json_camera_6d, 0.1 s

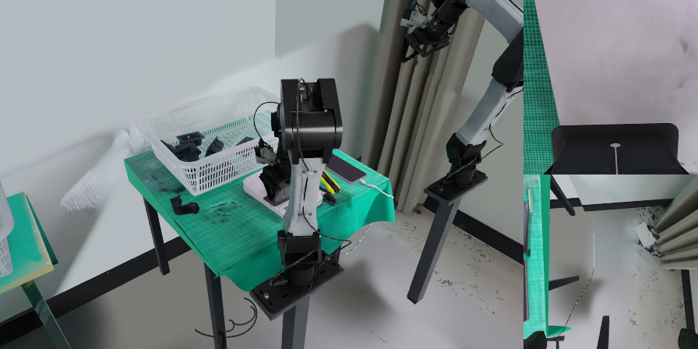R 468 -362 1159, -27 49 83, 83 -32 46, 92. L 52 46 1038, -10 72 69, 78 -37 50, 66. Camera 692, 0 -81 -58
{"right": {"position": [0.468, -0.362, 1.159], "rotation": [-0.489, -0.810, 0.324, 0.831, -0.320, 0.455], "gripper": 0.092}, "left": {"position": [0.052, 0.046, 1.038], "rotation": [-0.616, -0.589, 0.523, 0.781, -0.374, 0.500], "gripper": 0.066}}

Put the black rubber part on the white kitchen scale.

{"right": {"position": [0.468, -0.363, 1.159], "rotation": [-0.489, -0.810, 0.323, 0.831, -0.320, 0.455], "gripper": 0.092}, "left": {"position": [0.042, 0.030, 1.044], "rotation": [-0.626, -0.627, 0.464, 0.765, -0.379, 0.521], "gripper": 0.081}}
